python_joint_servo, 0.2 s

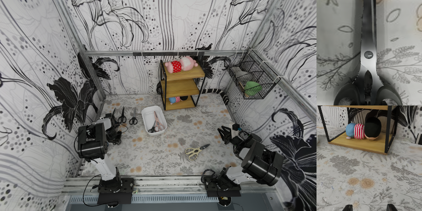R joints -42 82 15 40 -69 -25, 293 -362 133, 87 47 -16, 48 -88 -2, 35. L joints 11 103 56 -46 2 11, 269 360 16, -4 -2 -100, 1 -100 2, 18. Camera -128 62 893, 64 -1 -77, -1 -100 -1
right.servo_j([-0.736, 1.436, 0.264, 0.690, -1.201, -0.433])
right.gripper.move(0.035)
left.servo_j([0.196, 1.796, 0.969, -0.803, 0.028, 0.192])
left.gripper.move(0.018)

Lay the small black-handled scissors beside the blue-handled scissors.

right.gripper.move(0.036)
left.servo_j([0.205, 1.794, 0.969, -0.779, 0.014, 0.209])
left.gripper.move(0.000)
